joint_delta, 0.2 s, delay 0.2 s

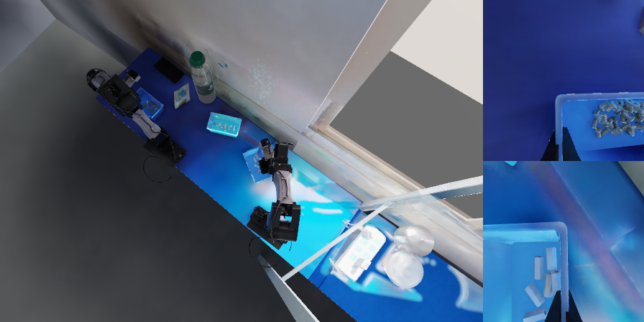R joints 31 79 38 -26 -18 -22, 212 -113 38, 14 47 -87, 84 -52 -14, 3. L joints 84 102 63 -57 29 86, 103 580 42, 46 -14 -88, -4 -99 14, 3. Camera -108 -222 1348, 19 14 -97, 60 -80 0

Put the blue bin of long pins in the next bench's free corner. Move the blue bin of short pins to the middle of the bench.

R500436605338527533497 L495452577381501484497
